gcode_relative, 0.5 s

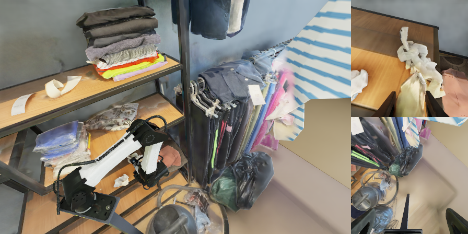R 274 -445 595, 46 0 -89, -1 -100 -1, 94. L 271 380 55, 54 70 -47, 83 -54 14, 40. Camera -85 9 840, 70 21 -68, 21 -97 -9

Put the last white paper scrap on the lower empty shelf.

T2 G91 G1 X6.2 Y21.3 Z-21.0 A-0.3 B0.7 C4.3 S33.4
